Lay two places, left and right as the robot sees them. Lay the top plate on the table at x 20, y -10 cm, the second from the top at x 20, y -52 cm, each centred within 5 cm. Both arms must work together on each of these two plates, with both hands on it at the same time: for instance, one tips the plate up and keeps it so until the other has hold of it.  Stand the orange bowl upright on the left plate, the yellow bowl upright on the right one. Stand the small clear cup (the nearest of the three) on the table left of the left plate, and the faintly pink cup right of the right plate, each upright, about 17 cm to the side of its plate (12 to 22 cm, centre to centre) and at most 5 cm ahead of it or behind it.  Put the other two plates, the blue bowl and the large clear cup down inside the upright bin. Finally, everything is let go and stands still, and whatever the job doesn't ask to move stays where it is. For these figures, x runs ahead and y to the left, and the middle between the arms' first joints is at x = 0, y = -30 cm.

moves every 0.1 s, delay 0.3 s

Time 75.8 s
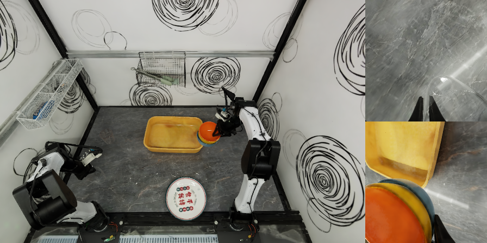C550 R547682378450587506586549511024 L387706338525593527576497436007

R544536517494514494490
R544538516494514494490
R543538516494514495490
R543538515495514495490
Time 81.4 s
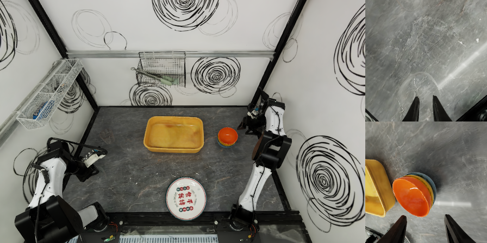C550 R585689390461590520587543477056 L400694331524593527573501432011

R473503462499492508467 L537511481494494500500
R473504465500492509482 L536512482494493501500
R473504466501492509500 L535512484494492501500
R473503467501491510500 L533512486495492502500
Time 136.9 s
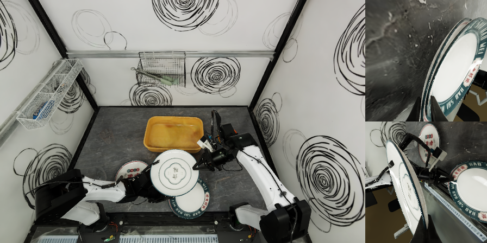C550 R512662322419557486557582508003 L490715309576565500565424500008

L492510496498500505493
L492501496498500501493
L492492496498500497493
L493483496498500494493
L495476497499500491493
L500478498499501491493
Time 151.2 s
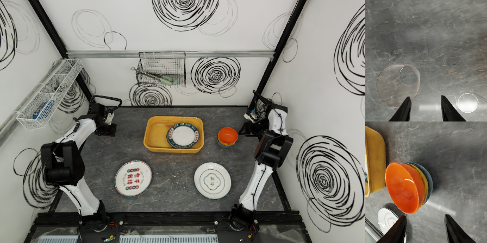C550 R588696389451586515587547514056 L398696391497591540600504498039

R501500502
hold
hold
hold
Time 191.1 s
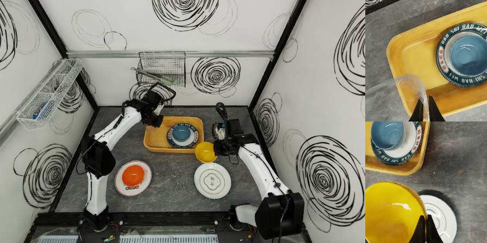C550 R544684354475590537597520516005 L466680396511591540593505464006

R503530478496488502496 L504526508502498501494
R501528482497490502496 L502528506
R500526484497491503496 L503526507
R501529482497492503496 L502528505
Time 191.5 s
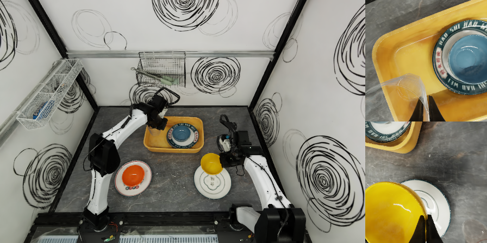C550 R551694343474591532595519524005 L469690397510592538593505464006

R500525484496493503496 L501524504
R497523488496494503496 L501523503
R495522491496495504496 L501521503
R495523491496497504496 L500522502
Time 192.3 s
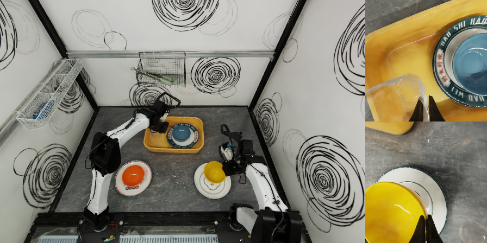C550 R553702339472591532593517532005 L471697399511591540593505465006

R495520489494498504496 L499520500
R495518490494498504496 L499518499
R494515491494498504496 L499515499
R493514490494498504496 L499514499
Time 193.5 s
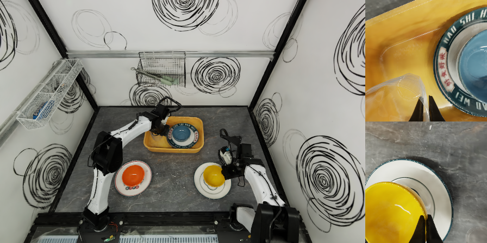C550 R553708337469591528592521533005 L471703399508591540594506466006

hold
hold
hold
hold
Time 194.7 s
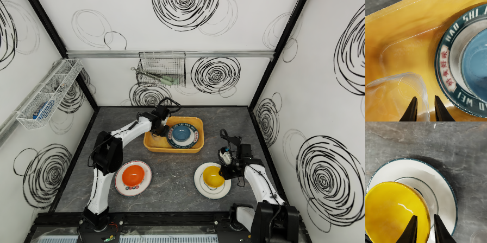C550 R552708337467590527591523533025 L470704399507592540594507466022

R510481493 L499477492
R511473491 L498467487
R510467492 L498457484
R507465488 L497446482
R505465483 L496440482503500498500
R502463480497498501500 L494438483503500498500
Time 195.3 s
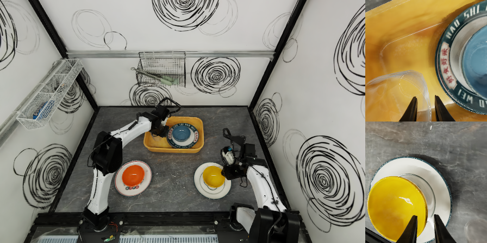C550 R555701335469590529592521532025 L469703396506592538594508466022

R499462478497498502500 L491438482502500498500
R497474482497498502500 L493453486
R495486487497498502500 L495468489
R495496491497498502500 L496480491
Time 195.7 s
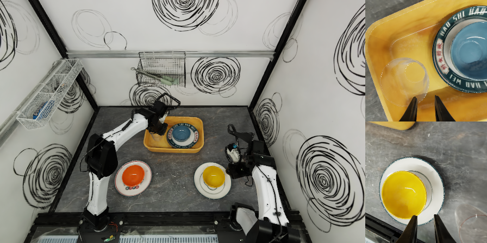C550 R558690332471591530593519532025 L468689392507592539594507465022

R497497495498499502500 L497485493
R498496498 L499484495
R498496500 L500484497503500498500
R498496501 L501485499503500498500
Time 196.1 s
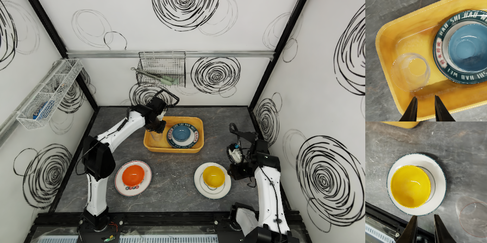C550 R557688328470591528592521532025 L467685390507592538594507465022

R499497502 L501490500
R499498501 L502497501
L501502501
L501503501
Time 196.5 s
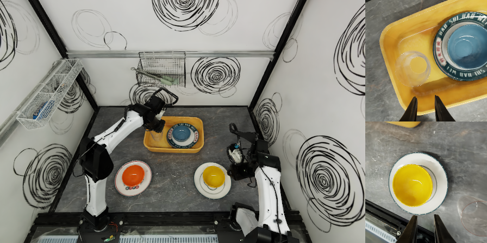C550 R557687328469591528592522533025 L467681389508591540594507466022

L501503501
L501502501
L501503501
L501503501
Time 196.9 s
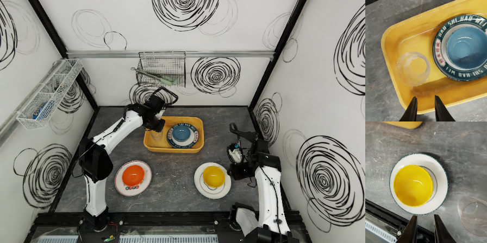C550 R556686328468591528592522533025 L467680389508591540594507466022

L500503501
L500503500
L500503500
L500503501
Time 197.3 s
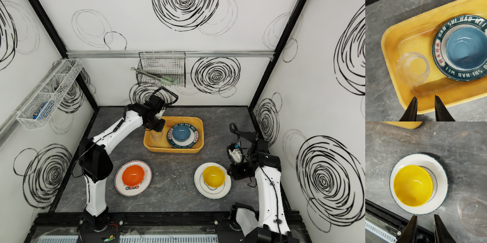C550 R556686328468591528592522533025 L467680389508591540594507466022

L500503501
L500503500
L500503500
L500503500
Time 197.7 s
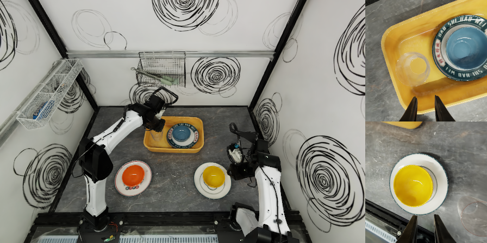C550 R556686328468591528592522533025 L467680389508591540594507466022

L500503500
L500503500
L500503500
L500503500
L500502500
done
